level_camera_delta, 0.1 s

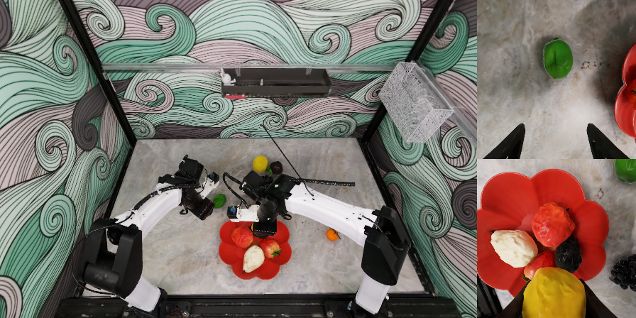R 68 756 351, -15 99 6, 8 -5 100, 50. L -129 785 438, 19 94 27, 78 2 -63, 71. Camera 883, 0 76 64, 100 0 0

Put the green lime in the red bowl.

R472495474497482500460 L517500522502495498501
